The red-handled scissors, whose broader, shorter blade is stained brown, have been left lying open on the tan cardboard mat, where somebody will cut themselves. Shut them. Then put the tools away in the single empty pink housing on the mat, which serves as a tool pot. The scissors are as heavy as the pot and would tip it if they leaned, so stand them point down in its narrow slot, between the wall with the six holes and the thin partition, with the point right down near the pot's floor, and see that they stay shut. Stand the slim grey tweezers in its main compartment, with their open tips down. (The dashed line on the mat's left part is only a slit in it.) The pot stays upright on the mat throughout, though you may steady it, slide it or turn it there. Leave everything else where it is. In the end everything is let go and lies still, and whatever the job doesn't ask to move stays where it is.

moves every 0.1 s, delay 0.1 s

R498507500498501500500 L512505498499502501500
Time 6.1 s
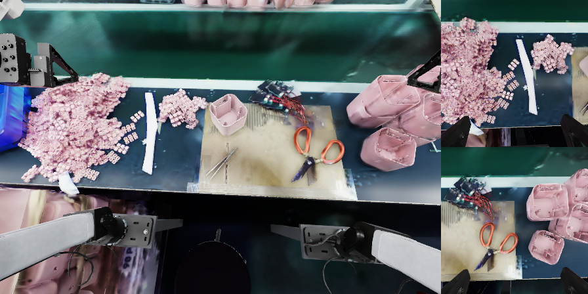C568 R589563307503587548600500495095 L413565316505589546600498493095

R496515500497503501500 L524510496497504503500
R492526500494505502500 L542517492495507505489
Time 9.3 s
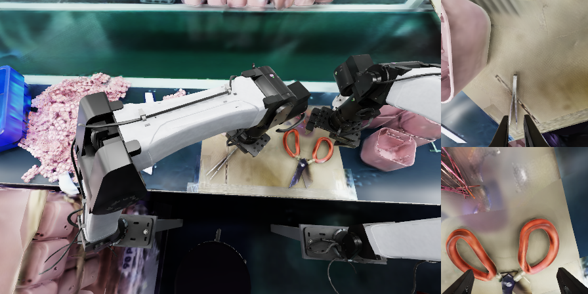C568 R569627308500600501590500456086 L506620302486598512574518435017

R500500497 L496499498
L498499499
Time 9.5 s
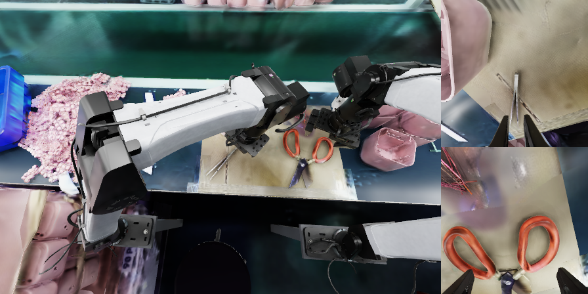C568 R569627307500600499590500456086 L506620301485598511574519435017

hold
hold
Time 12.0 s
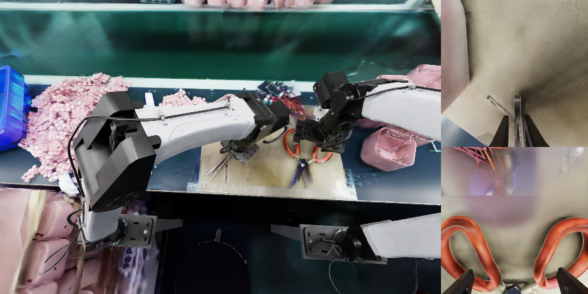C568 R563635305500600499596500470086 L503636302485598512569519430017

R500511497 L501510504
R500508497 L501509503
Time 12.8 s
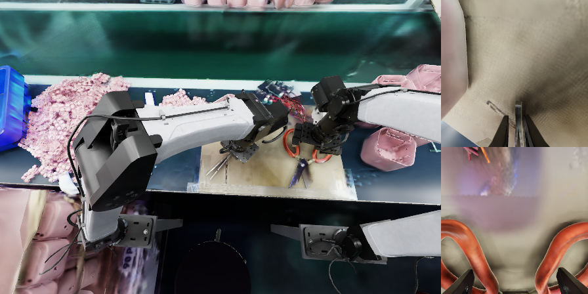C568 R563638304500600499596499471086 L503637303486598513569519430017

L499505500
L500503500
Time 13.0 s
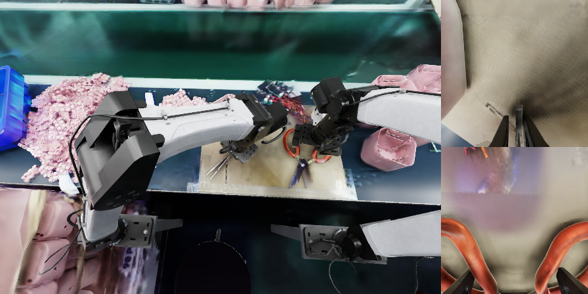C568 R563639304500600498596499472086 L503638303486598512569519430017

L500502500
hold
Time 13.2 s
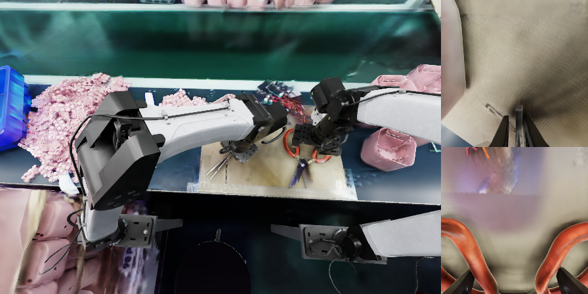C568 R563639304500600499596499472086 L503638303486598512569519430017

hold
hold
hold
L500502500
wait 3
R500500500500501500460 L500502500500500500483
R500500500500501500460 L500502500500500500483
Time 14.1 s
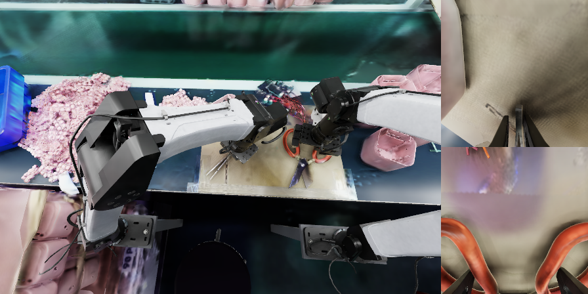C568 R563639304500600499596500472077 L503638303486598512569519430013

R500500500500501500460 L500501500499500500493
R501500500500500500460 L500501500500499500493
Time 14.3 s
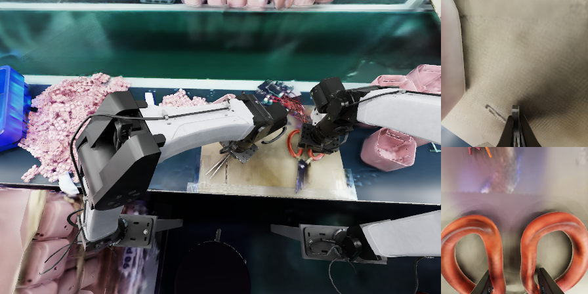C568 R562639304500600499596500472043 L503638303486598512569519430008

R501500499500500500462 L500501499500499500493
R501500499500500500464
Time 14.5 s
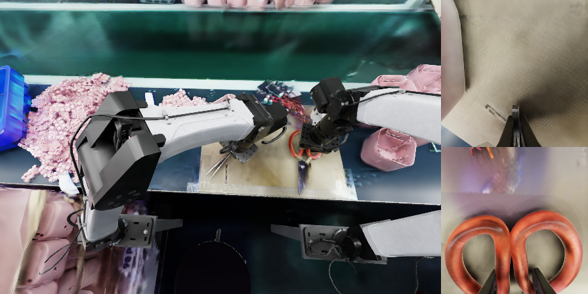C568 R562639304500600499596500472037 L503638303486598512569519430008

R501500499500501500464
R501500499500501500464
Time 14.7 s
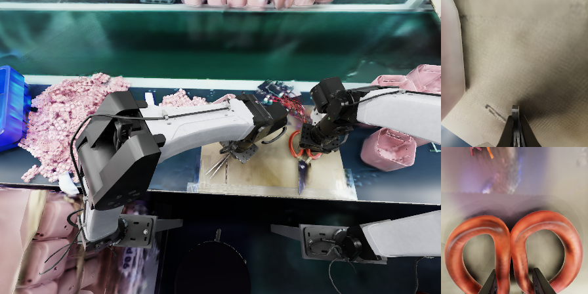C568 R562639304500600499596500472037 L503638303486598512569519430008

R500486496 L501489498
R499472493 L503478496
R496454492503499500490 L505460496500500499493
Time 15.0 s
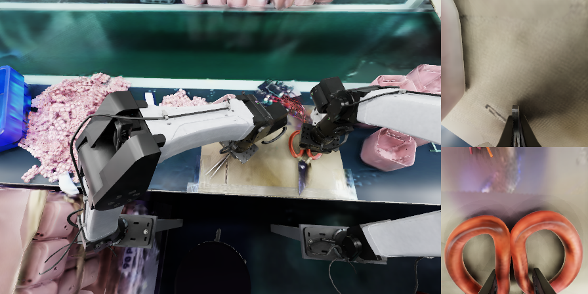C568 R562638303500600498596500472037 L503638303485598512569519430008

R493440495507498501490 L507443497501500497493
R489439503514495502490 L506438500505502491493
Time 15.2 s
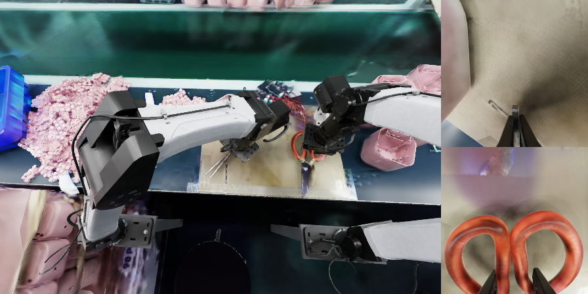C568 R562632301500600499596500473037 L503635304485598512569519430008

R488444506519493503490 L502438501509503486493
R487451507521491504490 L500436504511504482493
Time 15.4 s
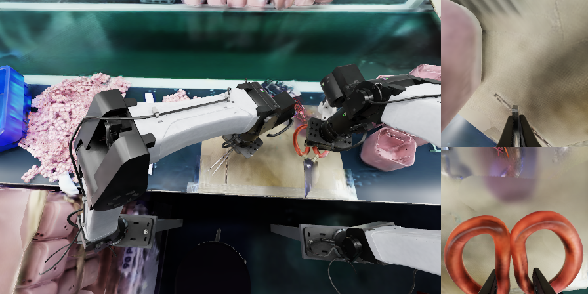C568 R560621302497599510597505476037 L504628304489598514569518430008

R486454508523490504490 L503436509514505479493
R486456509524489503490 L507438516515505477493
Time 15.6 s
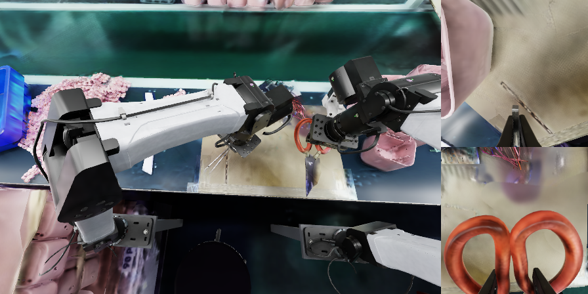C568 R558615302495598518597508479037 L503622304494598518569517430008

R485458510524489503490 L507442517515506477493
R484456514526489504490 L509442518516506476493
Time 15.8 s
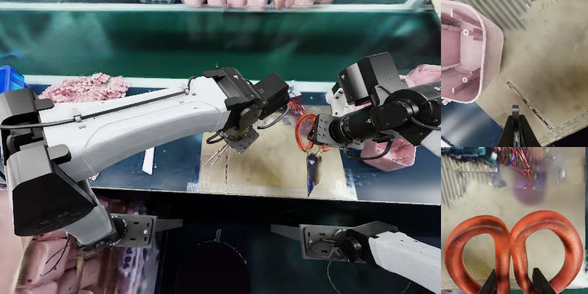C568 R556609301492596527598512486037 L503615306503597524570515430008

R484454517527489504490 L510441517516507475493
R483453518529489504490 L512440517516507474493
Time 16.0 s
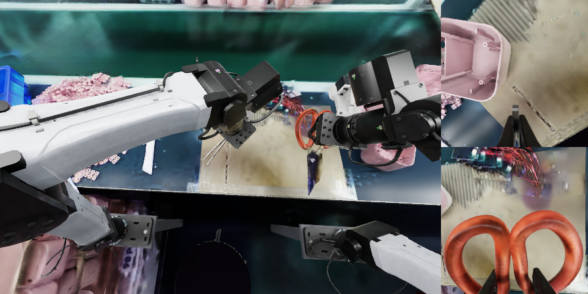C568 R554604301489592537598515492037 L502610309512595529569513429008

R481452520530489504490 L513440518516508474493
R480453520530489505490 L513442519516508473493
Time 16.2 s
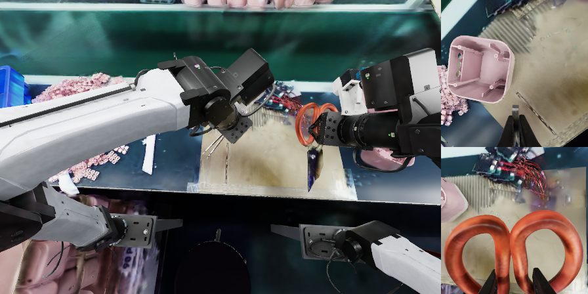C568 R552598302484587546598518499037 L502605311521591535569511429008

R480452522531490505490 L513444520516508473493
R480454522532490505490 L514447520517509472493
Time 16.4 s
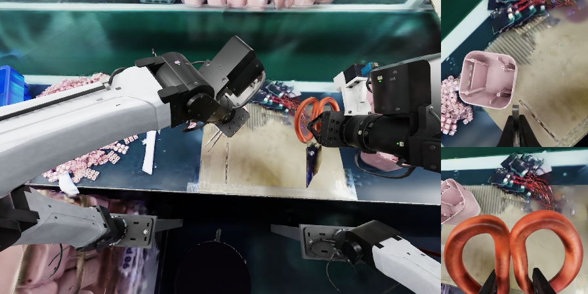C568 R549593303479579557598520509037 L502600315532586540569508428008

R480455522533489506490 L515448520518509472493
R480454522534490506490 L516449520519509471493
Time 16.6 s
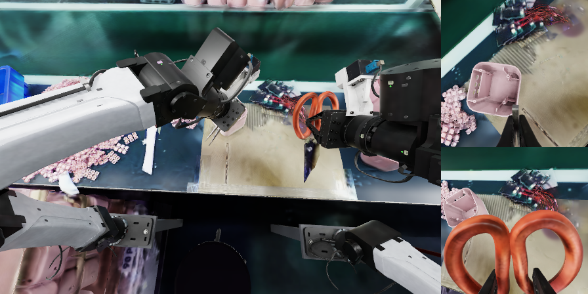C568 R547591304475574562597520514037 L502598318538582543568507427008

R479452522535489507490 L517447521520510471493
R476449522536489507490 L517445522520510470493
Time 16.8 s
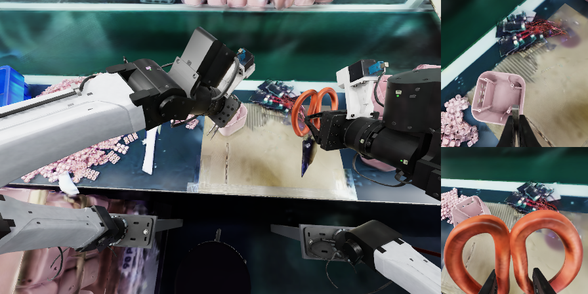C568 R546589305472567569596520521037 L502597321545576547568505426008

R475446522537488508490 L517443523521510470493
R474444520537488509490 L516442523522510469493
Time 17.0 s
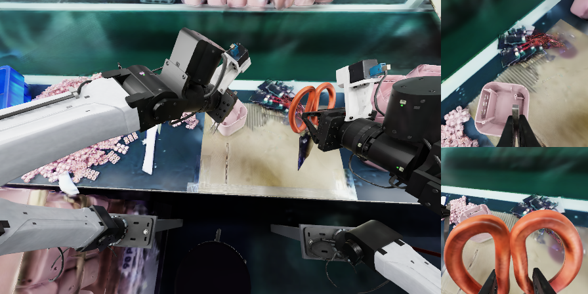C568 R544587306467558575594518527037 L502596325553569550567502425008

R473441519538487510490 L516441522523510469493
R473439517539487510490 L515440522524511469493
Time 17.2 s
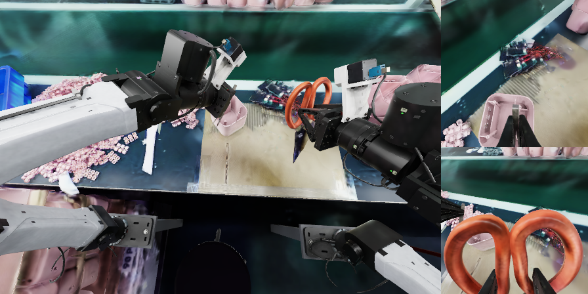C568 R541585308462549579593517534037 L502595329560561552566500425008

R473436515540487510490 L515438522525511469493
R475437512538488510490 L515441518523511472493
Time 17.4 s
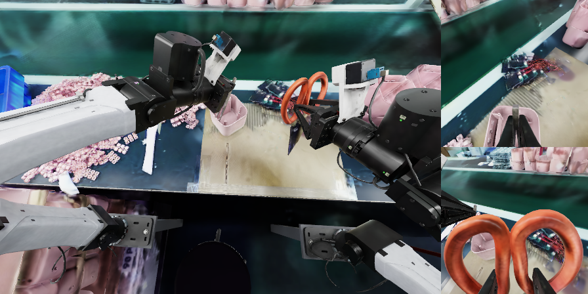C568 R538583310457538582590515541037 L502592334567550555564498423008

R478438509535489509490 L515448514521510476493
R482443507530491508490 L513453507517509480493
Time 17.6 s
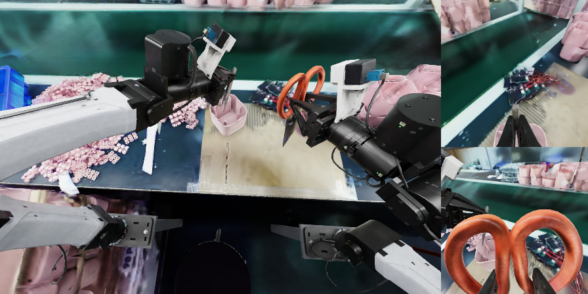C568 R535579312452528583588512547037 L503589338573539557562497422008

R485447504526492507490 L511455503516508482493
R489454502522494506490 L509458499513507486493
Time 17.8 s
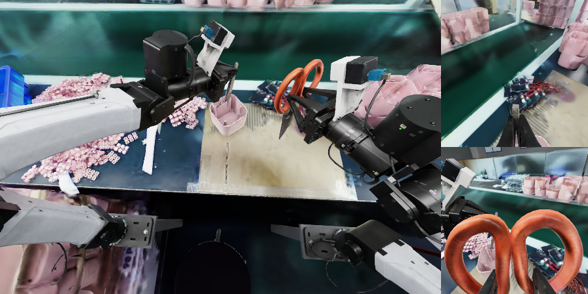C568 R533576313449520584586510550037 L504587340576531557560498420008

R492459501518496506490 L507462496510505488493
R494465500515497505490 L506466494508505491493
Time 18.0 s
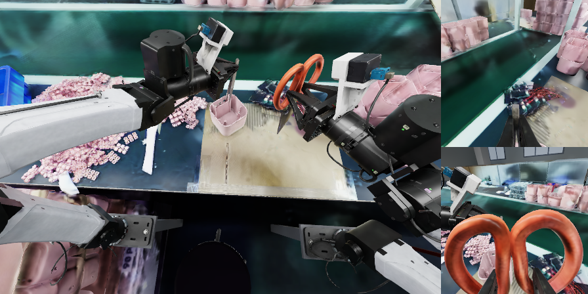C568 R532574313447515583585508553037 L504585341578527557559498419008

R495468500513497505490 L505469494507504492493
R495470500512497504490 L505471494507504493493
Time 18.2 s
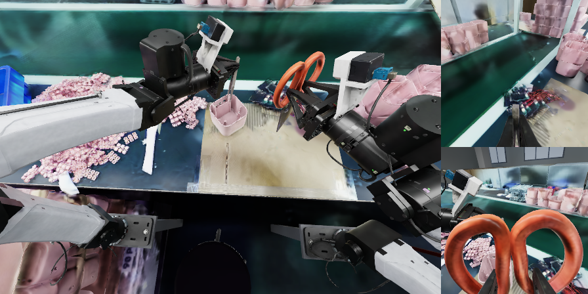C568 R532573314446513583584508553037 L505584341579525556559498419008

R496471500511498504490 L504471494507504493493
R497473500510498504490 L504474495506503493493
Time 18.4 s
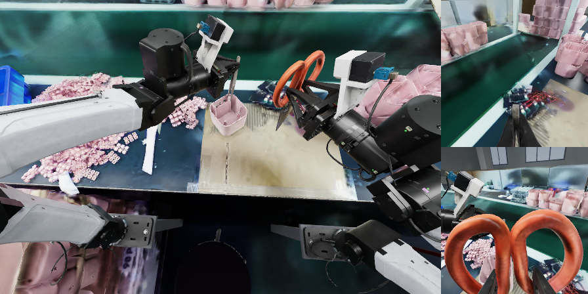C568 R531572313445511583584507554037 L505583341579524556558498418008

R498476500509499503490 L502478495505502495493
R499480500507499503490 L501482496503501496493
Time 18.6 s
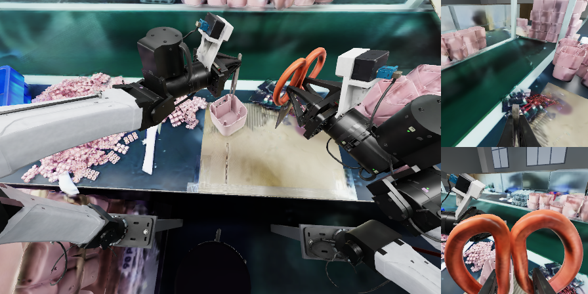C568 R531570313445508583583506555037 L506581341581520555557498418008

R500485500505500502490 L500487497502501498493
R500489500503500501490 L500494498
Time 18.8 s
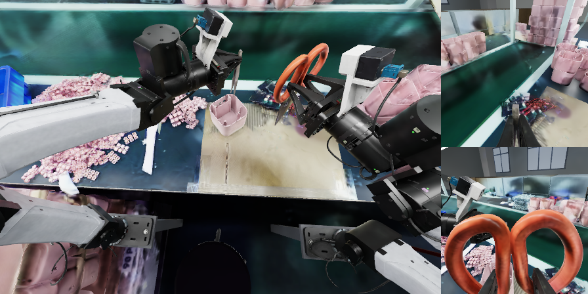C568 R531568313444504583583505556037 L506577340582517555556499417008

R500492501
R500494501 L500502500
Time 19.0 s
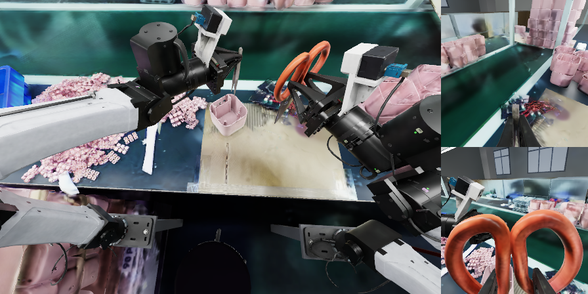C568 R531567313444503583583505556037 L506577340582516555556499417008

R500497500 L500502501
R501500500 L500502501
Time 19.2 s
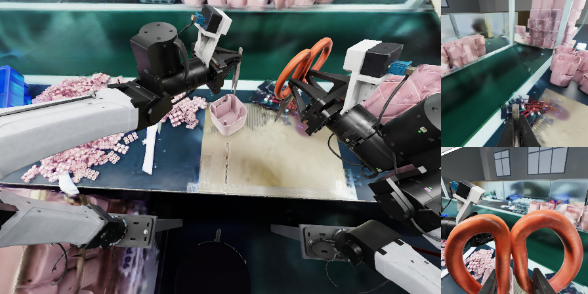C568 R531565314444502583583505556037 L506577340582516555556499417008

L500502501
hold
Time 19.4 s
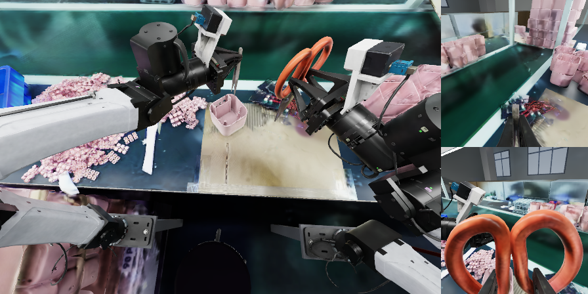C568 R531565314444502583583505556037 L506577340582516555556499417008

L500502501
L500502501
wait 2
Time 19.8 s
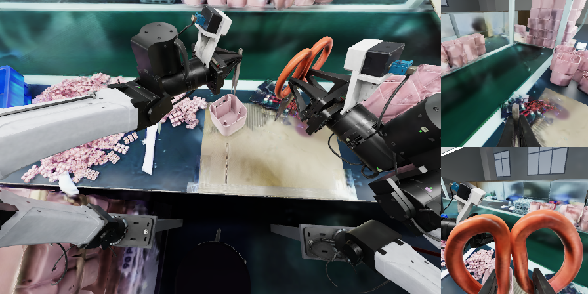C568 R531565314444502583583505556037 L506577340582517555556499417008

hold
hold
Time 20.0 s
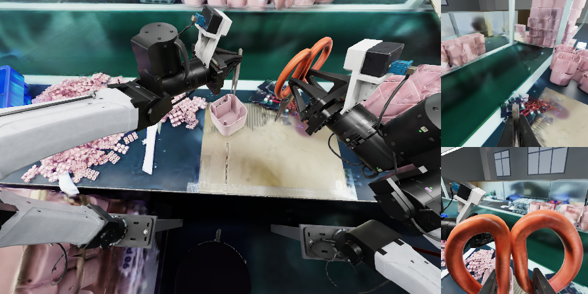C568 R531565314444502583583505556037 L506578340582517555556499417008

hold
hold
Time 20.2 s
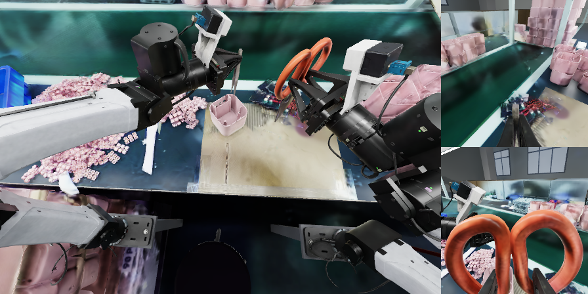C568 R531566314444503583583505556037 L506578340582517555556499417008

hold
hold
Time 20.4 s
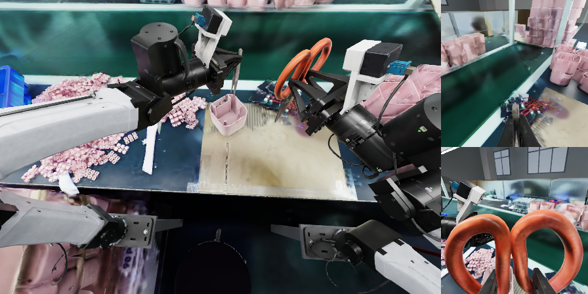C568 R531566314444503583583505556037 L506577340582517555556499417008

hold
hold
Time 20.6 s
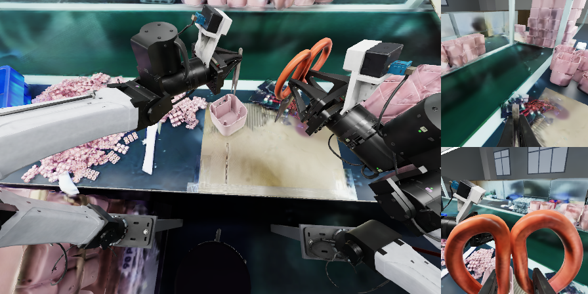C568 R531566313444503583583505556037 L506577340582517555556499417008

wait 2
L501510501
L501520501
L502535502
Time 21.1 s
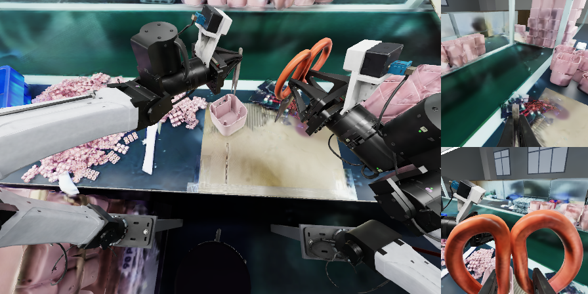C568 R531566313444503583583505556037 L506577340582517555556499417008

L502550501
L502558500
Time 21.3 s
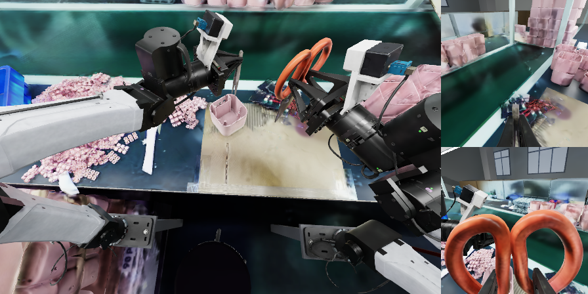C568 R531566313444503583583505556037 L507582341582517555556499417008

L502555499
L502541499503500498493
